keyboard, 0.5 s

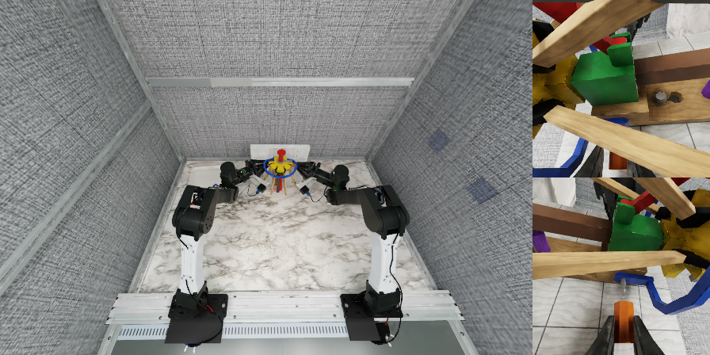R 145 595 567, -88 -13 46, 0 -96 -27, 17. L 0 592 573, 88 -11 47, 0 98 22, 26. Camera 796, 0 77 64, 100 0 0

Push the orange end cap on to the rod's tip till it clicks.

R> d2 f1 w1 x17 L> x26
